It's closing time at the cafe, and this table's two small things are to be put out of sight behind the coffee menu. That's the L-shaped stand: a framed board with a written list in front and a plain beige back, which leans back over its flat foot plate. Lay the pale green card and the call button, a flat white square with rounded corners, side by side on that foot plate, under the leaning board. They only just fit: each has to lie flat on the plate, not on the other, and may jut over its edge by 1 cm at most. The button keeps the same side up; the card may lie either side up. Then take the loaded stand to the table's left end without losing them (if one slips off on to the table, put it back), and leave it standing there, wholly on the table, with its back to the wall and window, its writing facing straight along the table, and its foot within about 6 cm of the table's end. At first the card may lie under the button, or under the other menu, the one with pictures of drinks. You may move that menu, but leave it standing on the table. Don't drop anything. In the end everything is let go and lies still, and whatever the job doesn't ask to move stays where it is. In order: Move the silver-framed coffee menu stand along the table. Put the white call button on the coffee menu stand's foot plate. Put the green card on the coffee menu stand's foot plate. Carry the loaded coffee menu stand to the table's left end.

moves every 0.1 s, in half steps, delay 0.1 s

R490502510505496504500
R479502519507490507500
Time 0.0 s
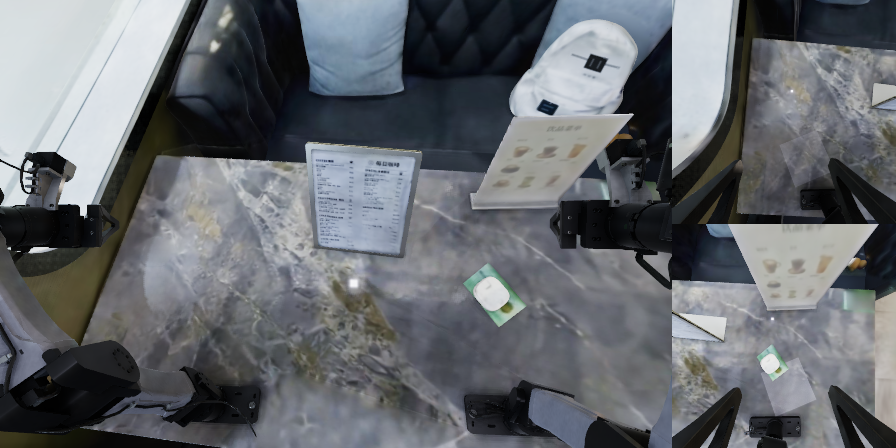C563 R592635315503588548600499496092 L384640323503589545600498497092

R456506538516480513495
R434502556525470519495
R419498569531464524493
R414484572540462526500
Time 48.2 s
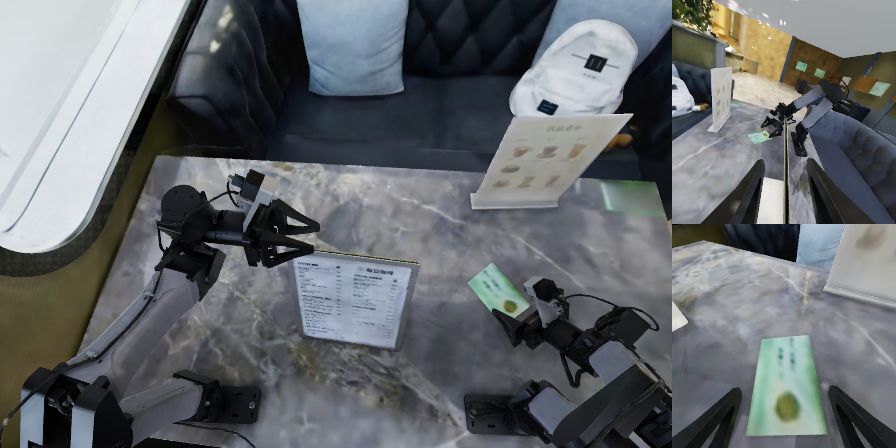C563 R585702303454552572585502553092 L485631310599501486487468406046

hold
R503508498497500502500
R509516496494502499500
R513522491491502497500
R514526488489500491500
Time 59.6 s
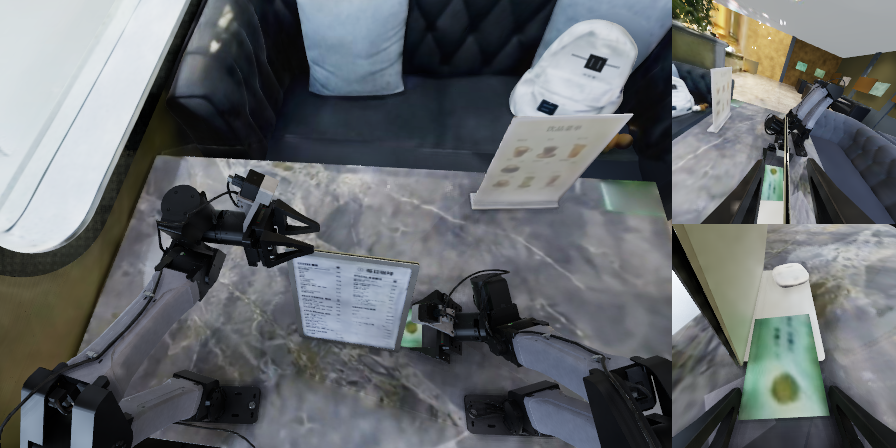C563 R531708291420559512516501599092 L485631310599501486487468406046

R506510498497502495500
R506508498497502495500
R505508497495502496500
R504506499
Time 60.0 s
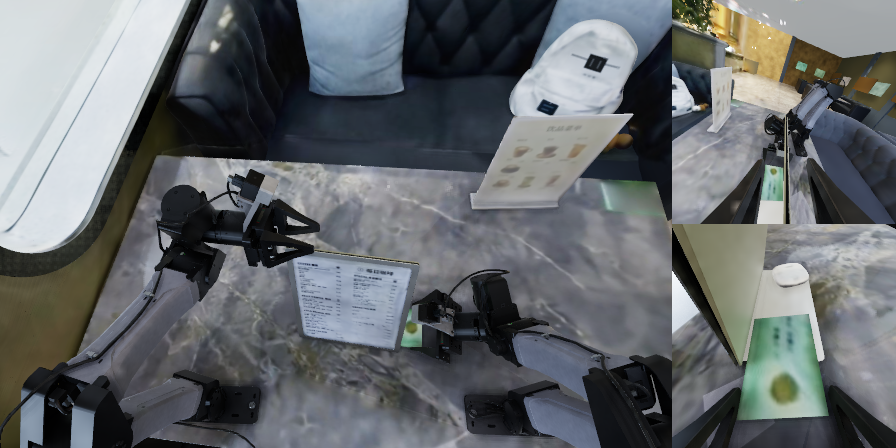C563 R531708291420559513516500599092 L485631310599501486487468406046

R504506499
R504506499
R503506498
R503506498
R503506498
R503506498
R504506499
R503506498
R503506498
R505506497
R505506497
R523506491
R541508486
R557508477
R565510467496498498500
R545510464496494498500
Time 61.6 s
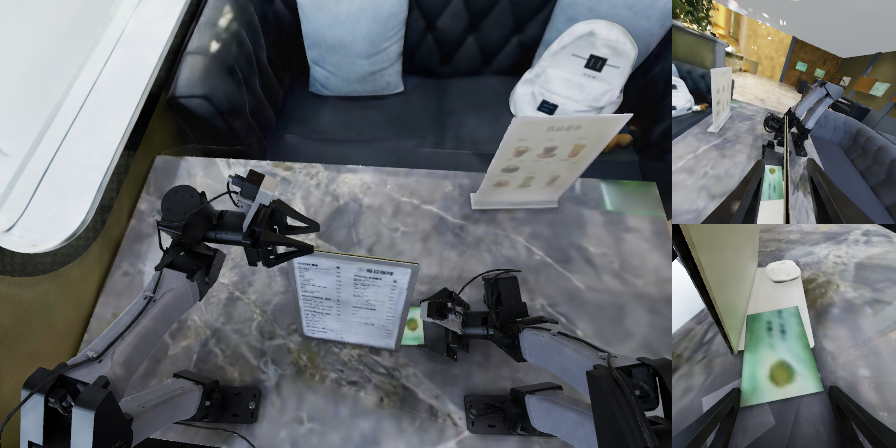C563 R537708292420558516519500598092 L485631310599501486487468406046

R523508462496490498500
R505508465496490498500
R501508470496492498500
R502508479497494499481
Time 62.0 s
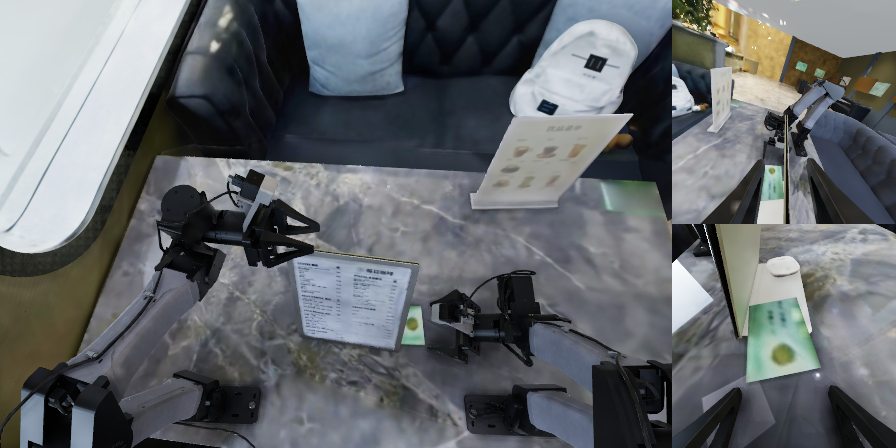C563 R541708291420558515519500598092 L485631310599501486487468406046

R501508484498494504481
R499508496497496507467
R499506506498498511477
R485506506497498509486
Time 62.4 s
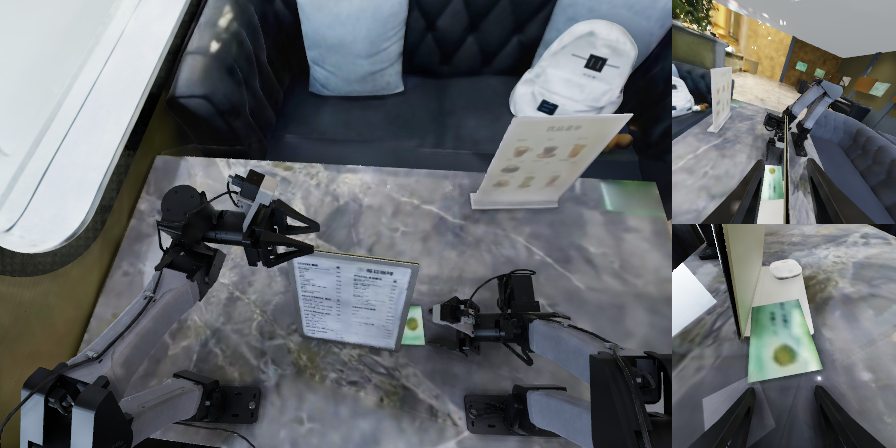C563 R540708291418555513517501599057 L485631310599501486487468406046

R470506502498498508500
R456508504499502506500
R449506504499504506500
R465506505498506504500
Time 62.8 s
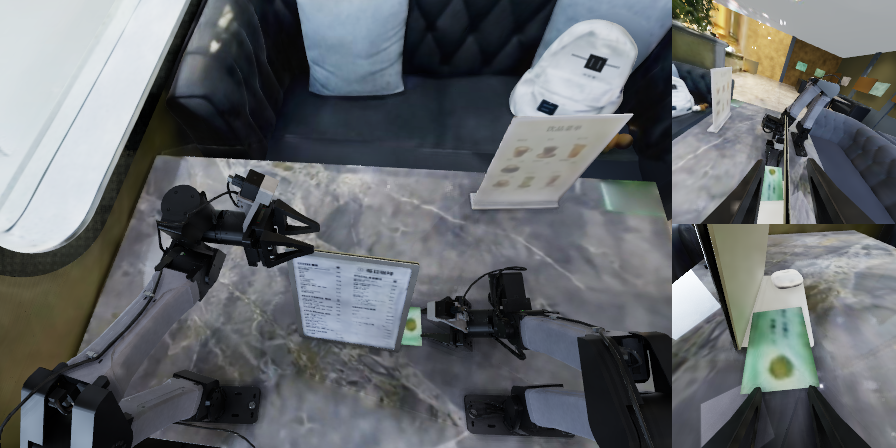C563 R535708292415551511514501599050 L485631310599501486487468406046

R471508508498508504500
R473506507498508504500
R471506503498506504500
R478506500498506501500
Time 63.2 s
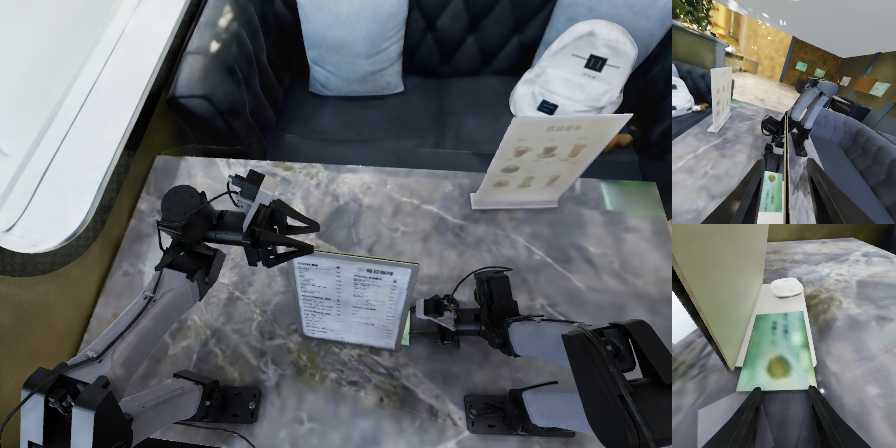C563 R530708294413548512514501599050 L485631310599501486487468406046

R483506500498506501500
R486508497
R485508496
R487508495497502502500
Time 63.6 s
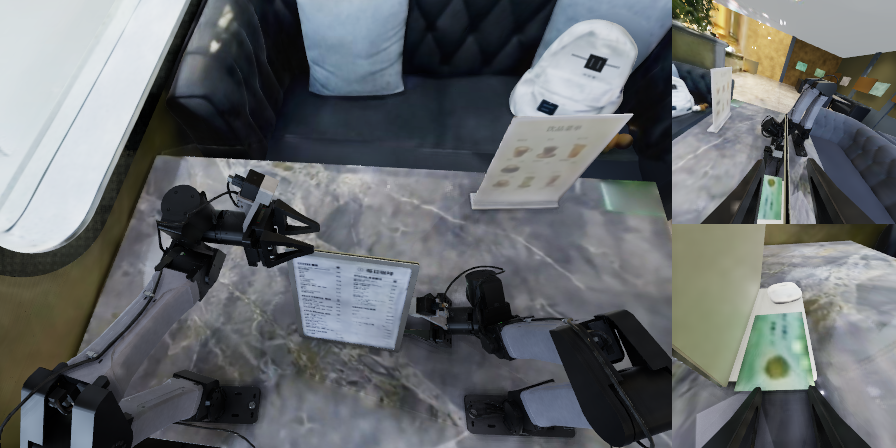C563 R526708295413547513516501599050 L485631310599501486487468406046

R485508493
R489508491
R495508489
R498508487
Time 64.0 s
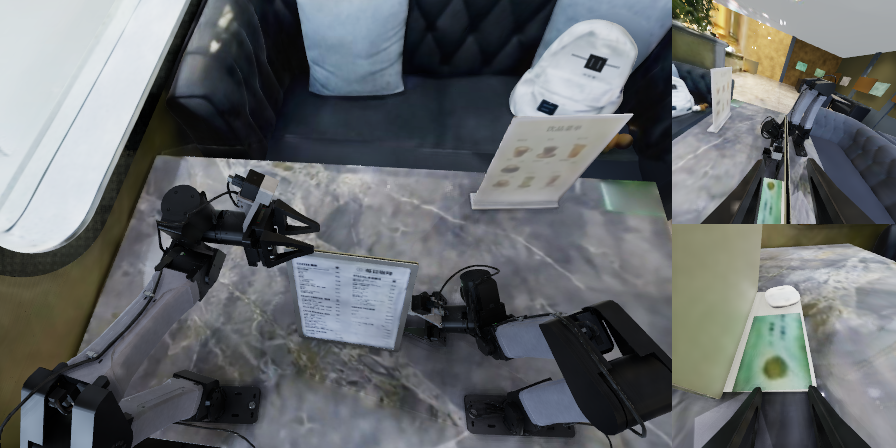C563 R524708296412546514516501599050 L485631310599501486487468406046

R500508486
R501508484
R501508484
R501508484
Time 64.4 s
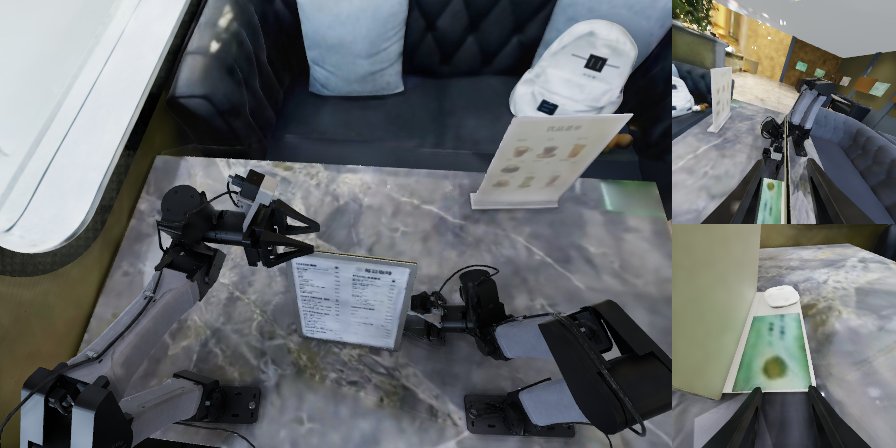C563 R524708296412546514517501599049 L485631310599501486487468406046

R501508484
R501508484
R501508484
R501508484
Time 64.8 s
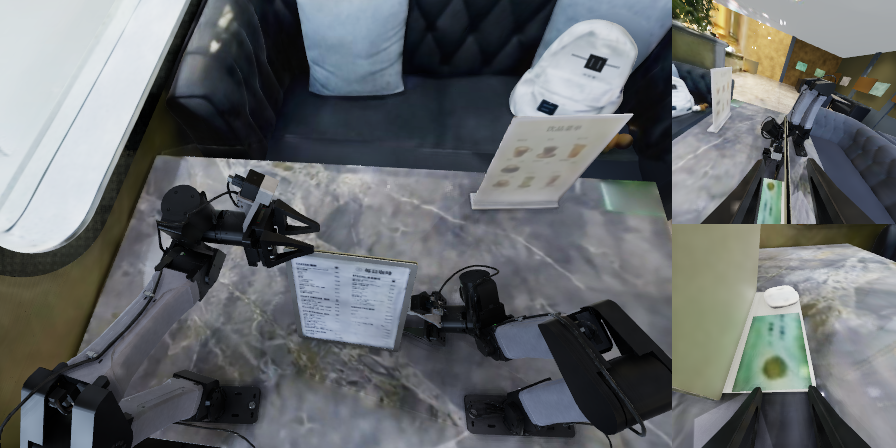C563 R524708296413546515517501599049 L485631310599501486487468406046

R501508484
R501508484
R501508484
R509494489 L495516493500500500492
R517480493 L492534488500502500492
R541466496 L495550482500502500484
R560452499500496500500 L501554477503502501488
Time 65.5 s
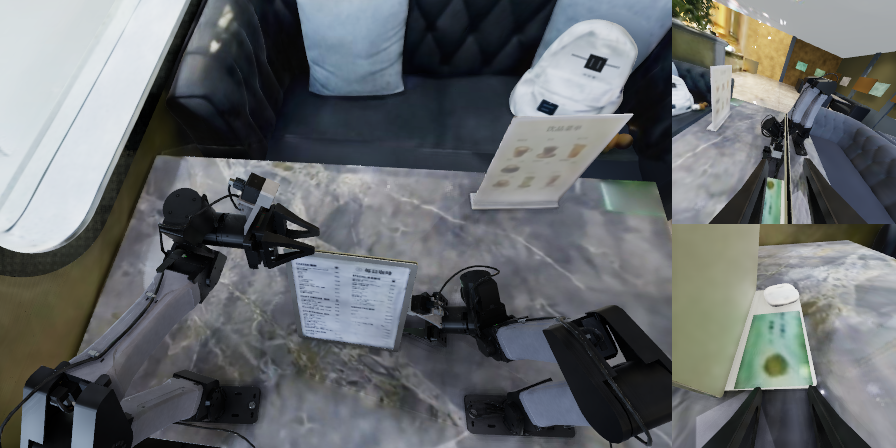C563 R525708296414549515518503598049 L485634309599501486487467407036

R553450500503492505500 L505540482504500499494
R536432509507492510500 L514524485506500498500
R523416518507494514500 L519512489509500499500
R521400537511502516500 L523508494510498498500
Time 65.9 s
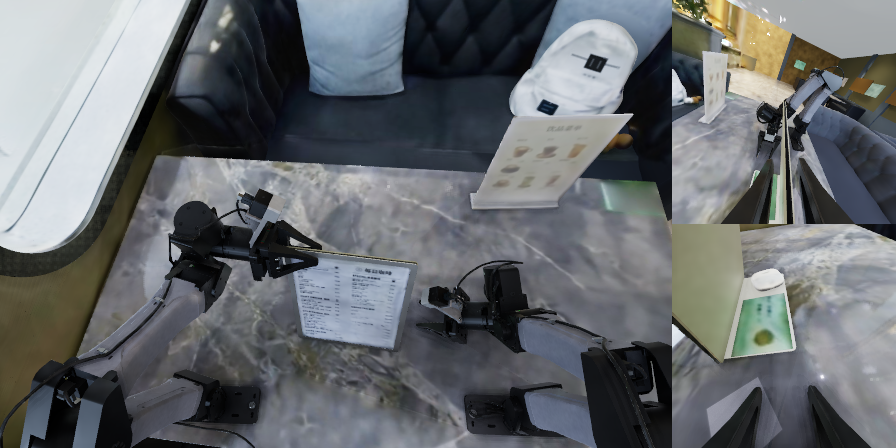C563 R536706298419556518525506597049 L485640306599502483485464408027

R518390551515506519500 L516506501508496497500
R515392553514510517500 L509506506504494499500
R514392556514512517500 L503506508503494498500
R516390562513514515500 L503508508502494499500
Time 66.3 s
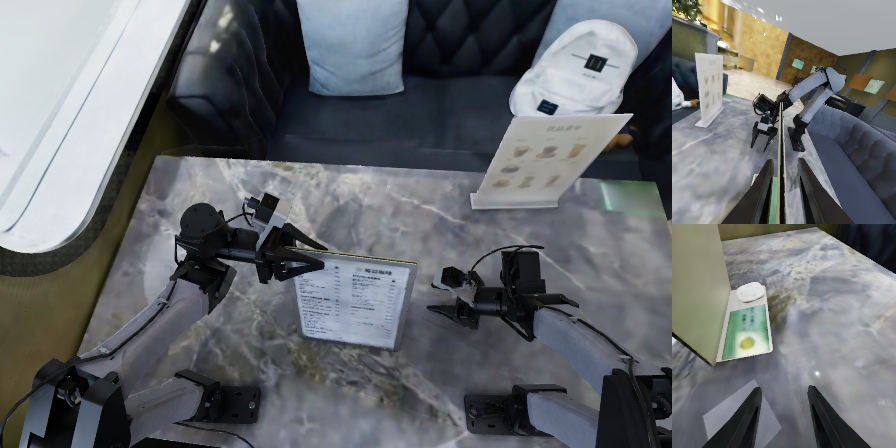C563 R541697306421556526533504594049 L488640304598501482484467407027

R521390568512518514500 L502508506
R523392569512520511500 L502508506
R525392568512522511500 L502506503
R525390568514522510500 L502504503
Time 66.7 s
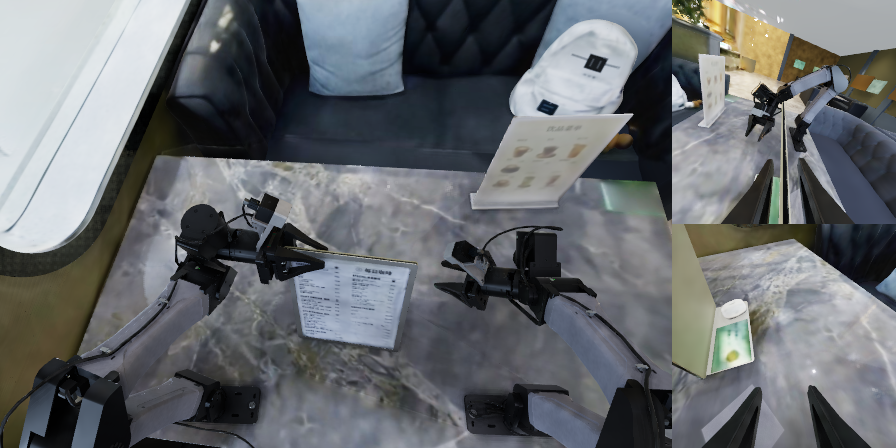C563 R546687315424556534544504590049 L488641305599501484485468406027

R526388569514522510500
R525388568516520509500 L500500500500500500483
R522396560515518507500 L500500500500500500483
R519408552513514508500 L500500500500500500491
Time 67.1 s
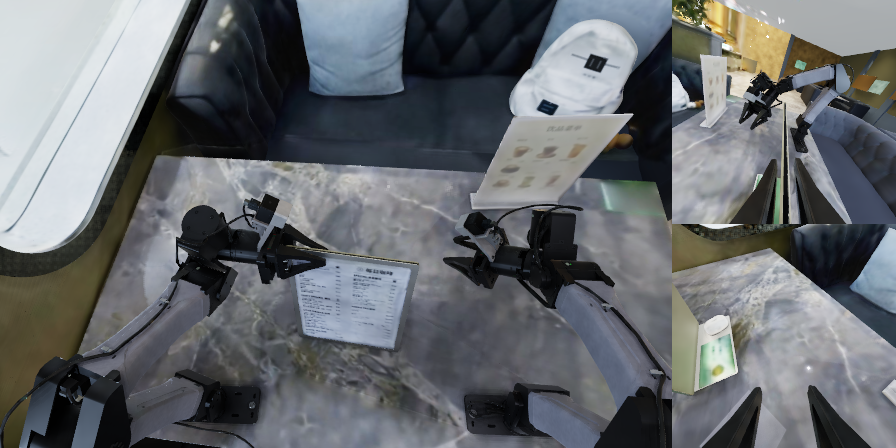C563 R551677324430556544555503583049 L488641305599501485486468406015

R515420543513512508500
R512430538513510508500
R507436531513506508500 L499500498500500500489
R506436530513504508500 L499500498500500500489
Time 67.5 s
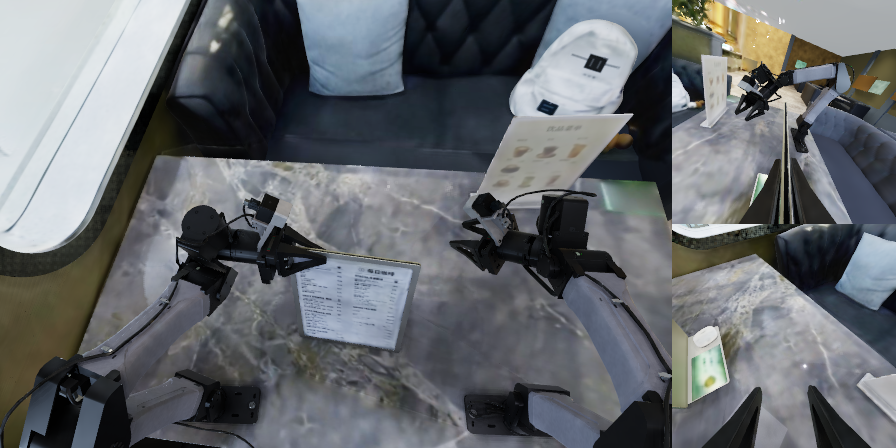C563 R553671330435557550562503578049 L488641305599501485486468406009

R505436528515502507500 L500500500500500500494
R505436528517502507500 L500500500500500500494
R504436527517500507500 L500500500500500500494
R504436527517500507500
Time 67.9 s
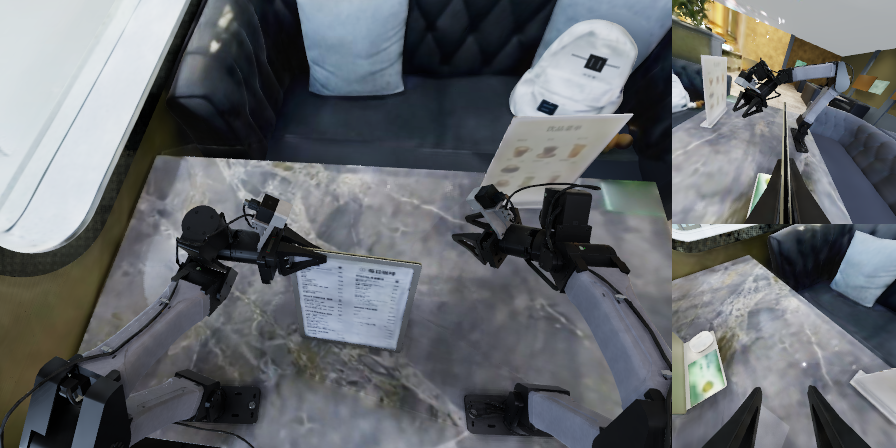C563 R555669332437558552566504575049 L488641305599501485486468406006

R504436527517500507500
R500440522517498507500
R499446516517496507500
R497448514517496507500
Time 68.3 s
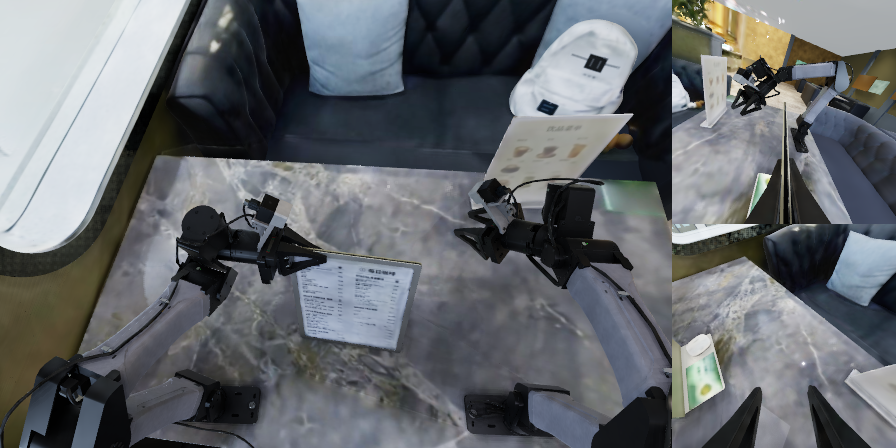C563 R556668333438558553567504574049 L488641305599501485486468406006

R497448514517496507500
R496446515519494506500
R495450513517494507500
R492460506515494507500
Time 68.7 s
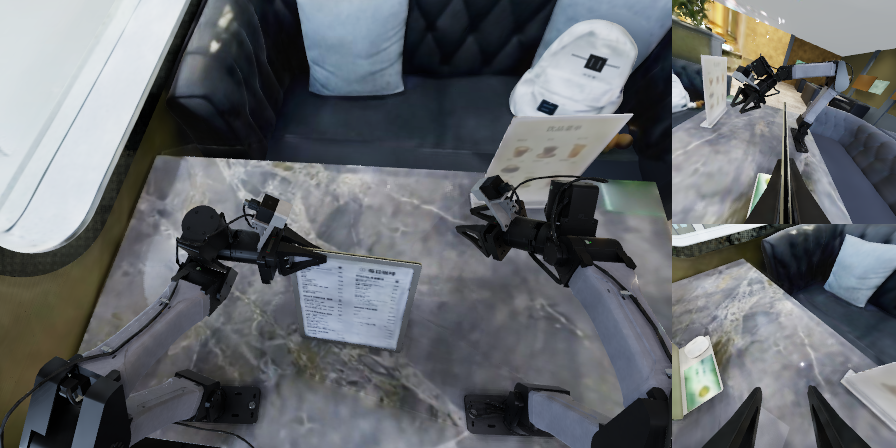C563 R556665335439557555568503573049 L488641305599501485486468406006

R491474501512494506500
R491480501511494505500
R494482502509496503500
R498486501507498500500
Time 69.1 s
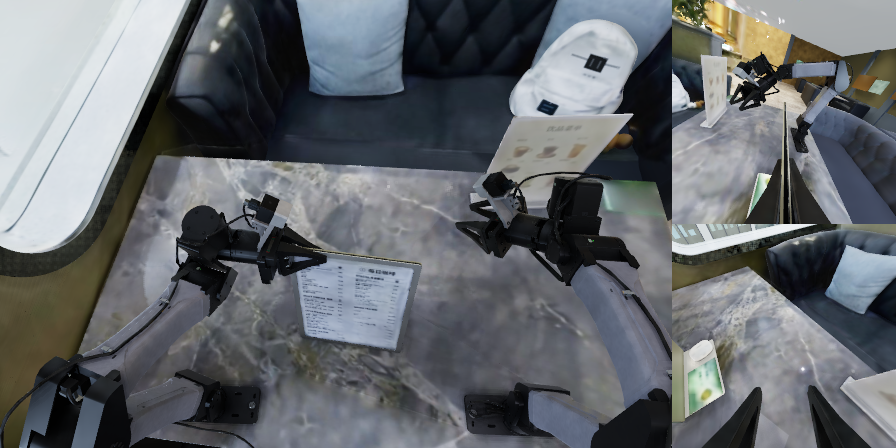C563 R555663335436554555566503575049 L488641305599501485486468406006

R501492502
R501496502
hold
hold
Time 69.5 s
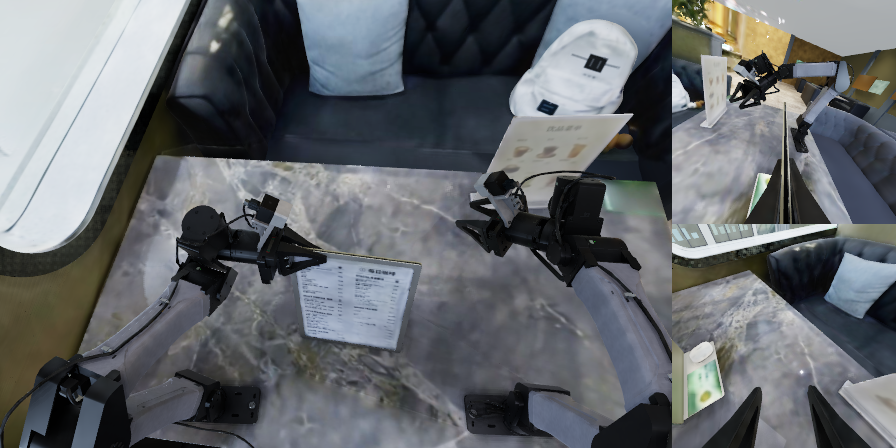C563 R555661335435552556566501575049 L488641305599501485486468406006

hold
L500490500499498496494
L498478501497498492494
L498464501499498491494
L499450503500496493494
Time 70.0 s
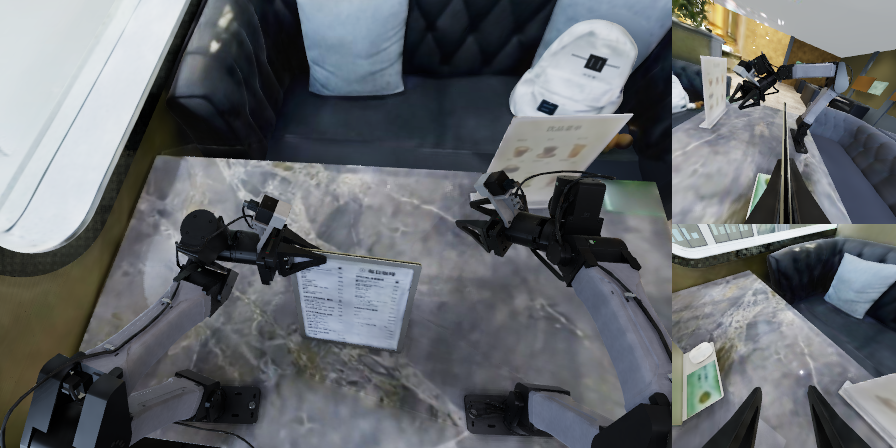C563 R555661335435552556566501575049 L488641305599500485486468406006

L499438503502496496494
L501428502505498497494
L500428500507498495494
L499428498511498495494
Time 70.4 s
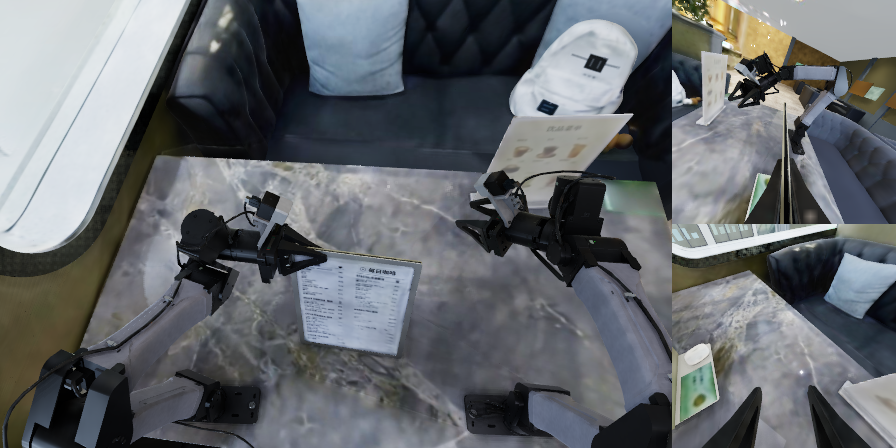C563 R555661335435552556566501575049 L488641306599500485486462408006

L497432495514498493494
L497432495515498494494
L498432494517498493494
L498432494517498493494
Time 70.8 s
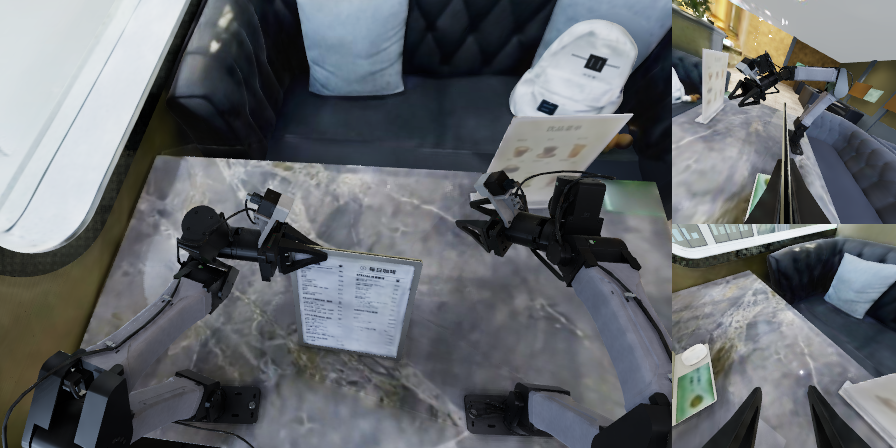C563 R555661335435552556566501575049 L488640306599500485486460409006

L497438495519498492494
L498460497511498495494
L499484503
L501498504
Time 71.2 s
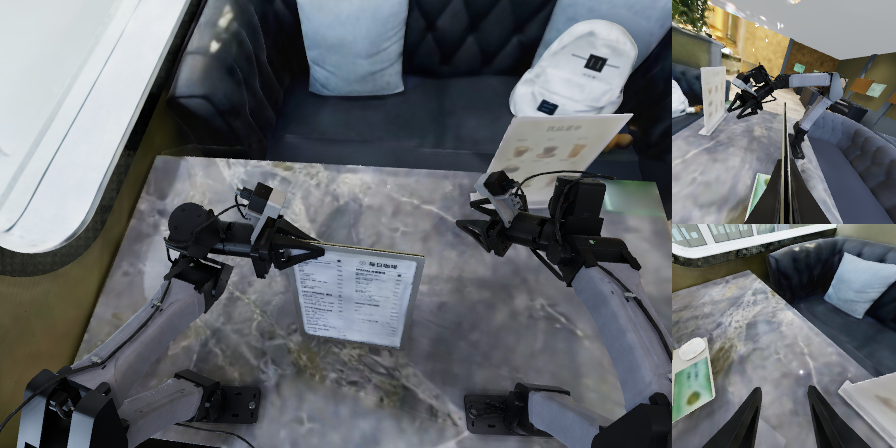C563 R555661335435552556566501575049 L488632305599499485485468406006

L501498504
L501498504
L501498504
L501500504
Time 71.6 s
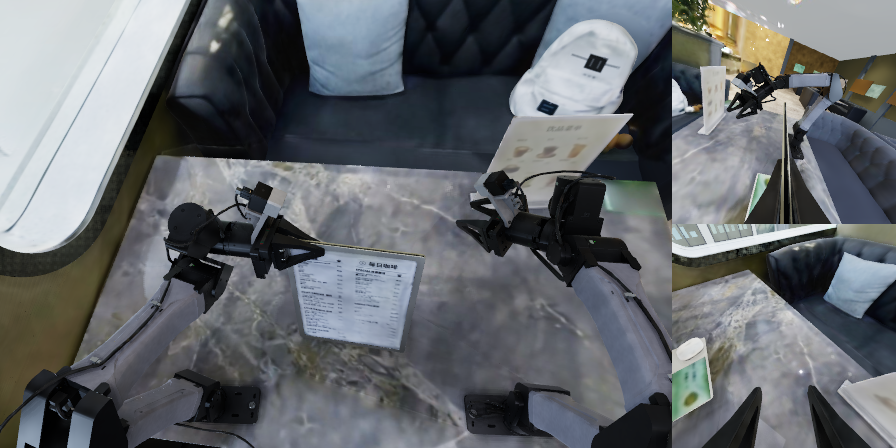C563 R555661335435552556566501575049 L488632305599499485485467407006

L501500504
L501500504
hold
L488500511502494499494
L476500519502488499494
L455502534500480500494
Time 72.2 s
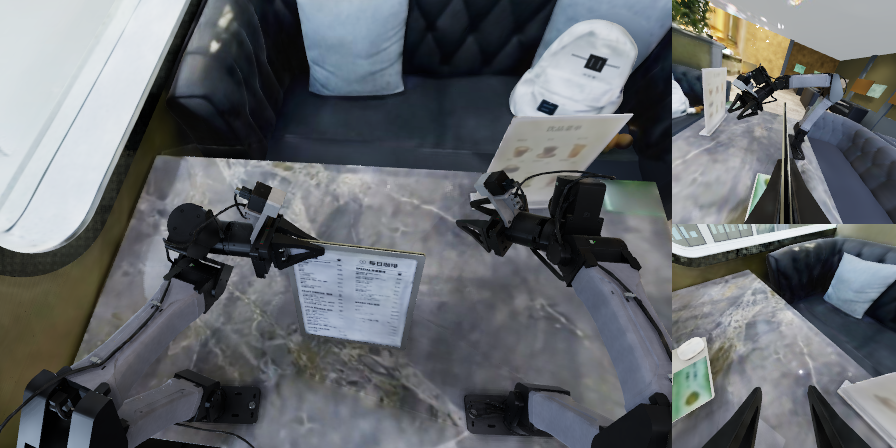C563 R555661336435552556566501575049 L488632305599498486486468406006

L437504546500472500494
L424504548500468500494
L420506543500468500494
L428510533498472501494
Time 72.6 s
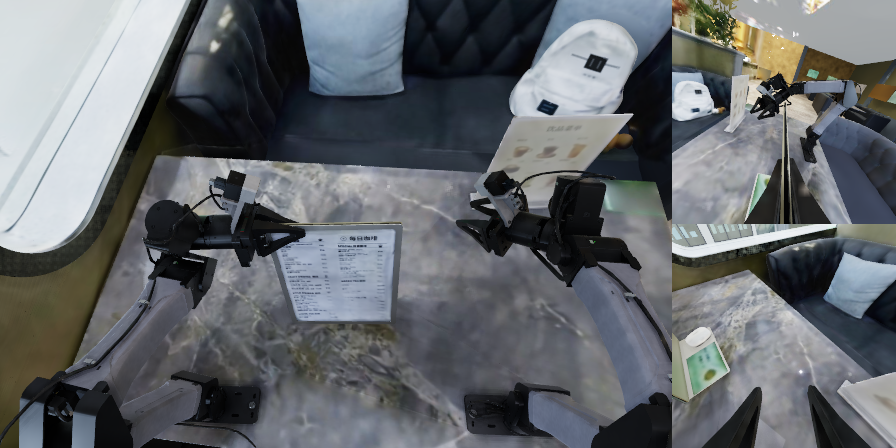C563 R555661336435552556566501575049 L479631314600498501500469405006

L427516531496474501494
L427520531494474502494
L427522531493474500494
L426522530494474502494
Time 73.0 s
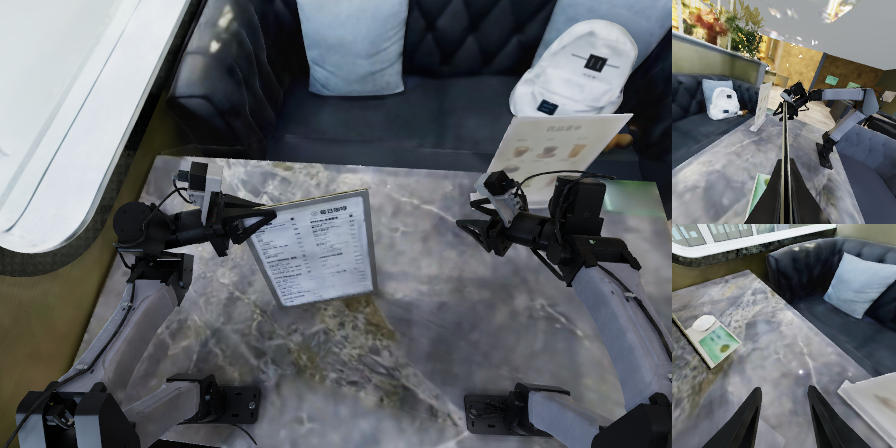C563 R555661336435552556566501575049 L467629322598497519517470406006

L423522529494474502494
L424522528493476500494
L423522529493474500494
L424522531494474499494
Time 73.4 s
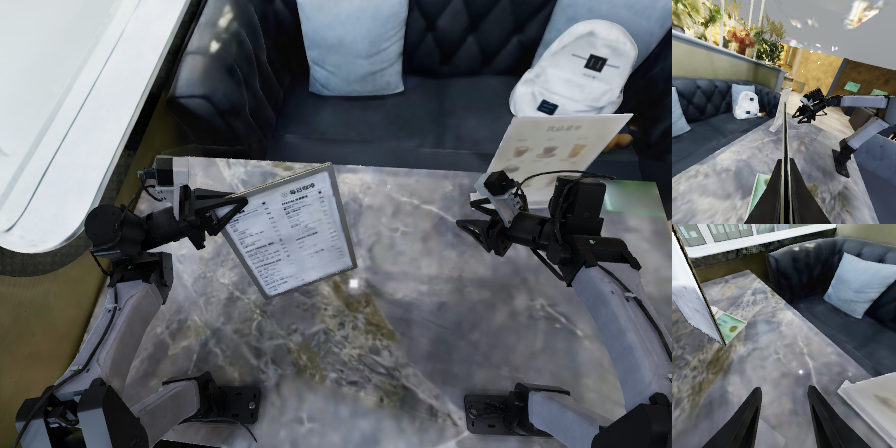C563 R555661336435552556566501575049 L454629328594497535533471410006

L426524534493476500494
L421524537494474499494
L418522543494472499494
L419516544496472501494
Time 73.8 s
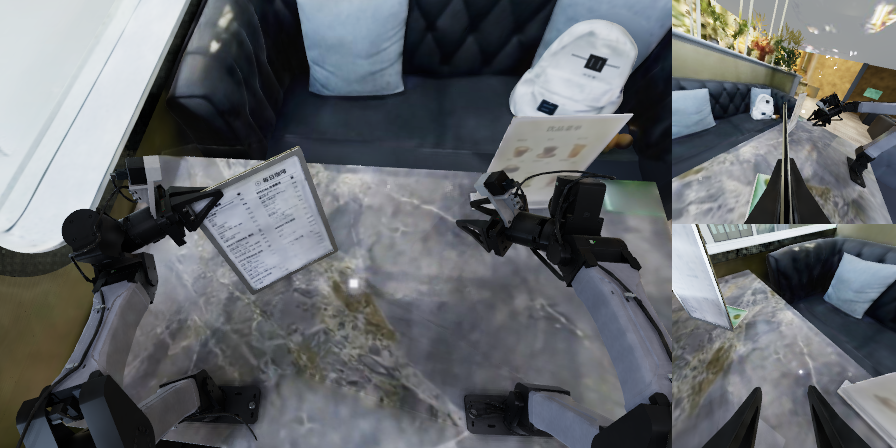C563 R555661336435552556566501575049 L442631333588497548545469416006

L415510546498470501494
L412508549498468501494
L411516547496468498494
L408520547493466497494
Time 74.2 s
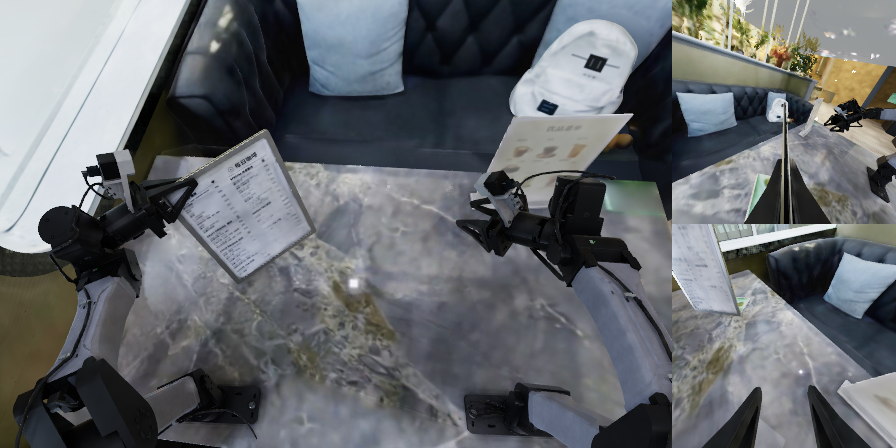C563 R555661336435552556566501575049 L430630339580497561557471423006

L408520547493466497494
L411516544494468499494
L407514545497468499494
L404516544497466499494
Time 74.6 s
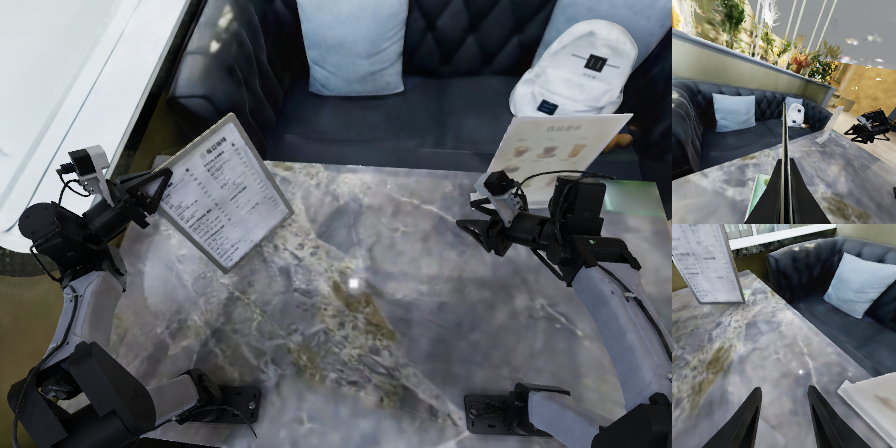C563 R555661336435552556566501575049 L417630345568497573569469434006

L406518540497468499494
L407516538497468499494
L407512538498468501494
L410510535498470501494
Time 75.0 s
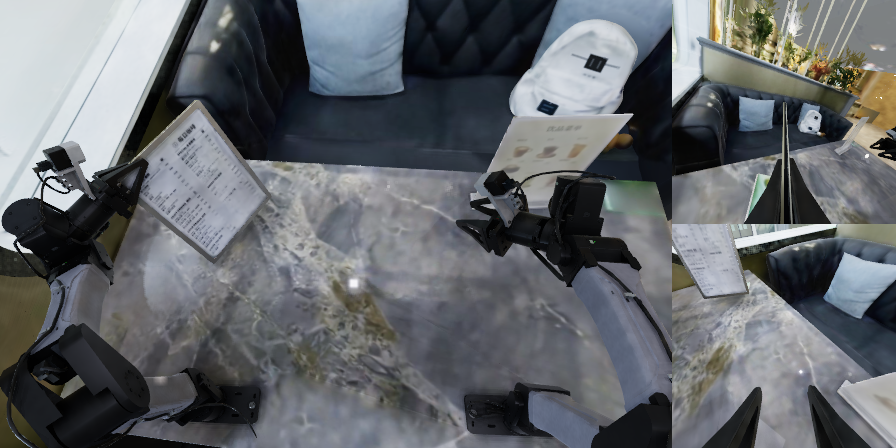C563 R555661336435552556566501575049 L404631351555497583578468447006

L409510537499470503494
L406508536499468503494
L409508534499470503494
L408506532501470504494
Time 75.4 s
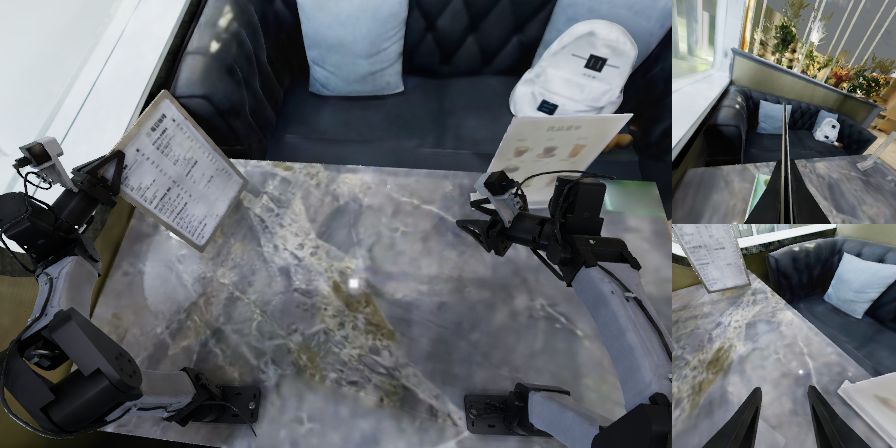C563 R555661336435552556566501575049 L390632358541498591586466461006

L408504532502470506494
L411502530502472506494
L438498519503482508494
L449496514503484508494
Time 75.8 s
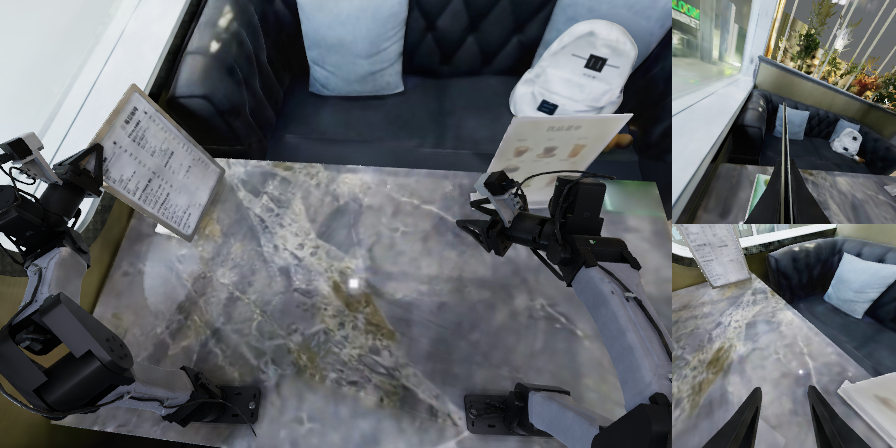C563 R555661336435552556566501575049 L377634363525500597590464477006

L456492511504488509494
L459490514504490509494
L459488511505492511494
L466488507507494510494
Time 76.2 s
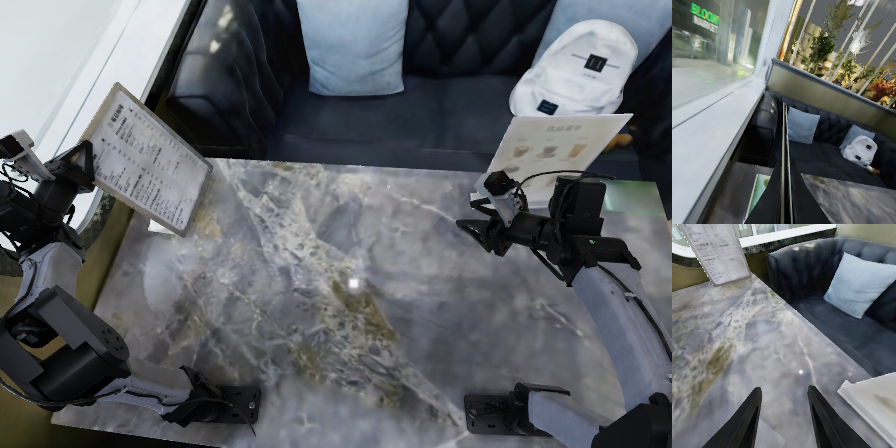C563 R555661336435552556566501575049 L370635366517501599592463485006

L473486504507496510494
L478484503507498510494
L481482504508498512494
L481480504509500513494
